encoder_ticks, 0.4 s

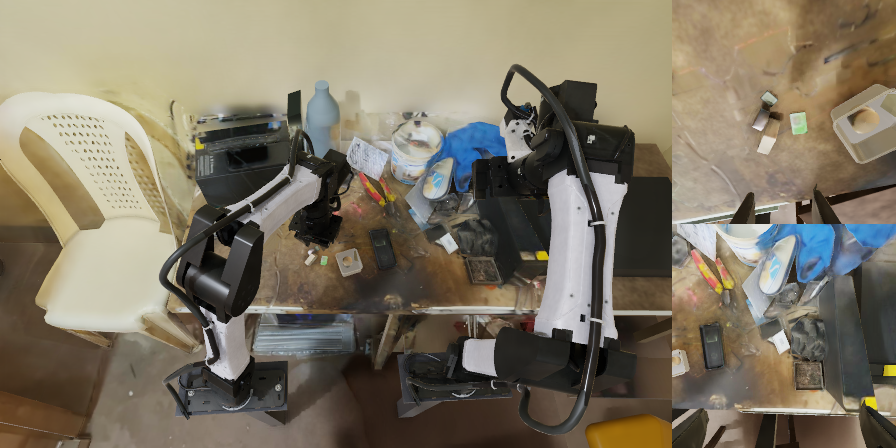R joints -14 77 99 -85 -5 -11, 269 -282 308, 47 -2 -88, -3 -100 1, 92. L joints -32 108 85 -70 1 -10, 289 53 88, -3 2 -100, -36 -93 0, 32. Camera -127 27 845, 53 -2 -85, -5 -100 0
1886,2921,3174,1080,1991,1920,92,1688,3274,3015,1253,2054,1935,32

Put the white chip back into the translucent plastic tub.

1886,2921,3174,1080,1991,1920,92,1715,3237,2911,1332,2049,2141,32
